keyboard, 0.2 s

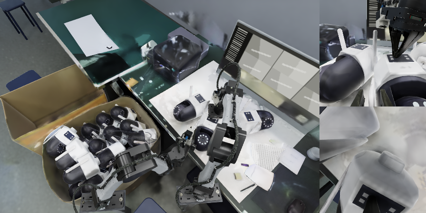R 266 838 487, -15 98 15, 99 15 -3, 0. L 156 845 415, 50 -5 87, 87 1 -50, 22. Camera 981, -1 83 55, 100 1 0

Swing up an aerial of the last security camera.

L> s1
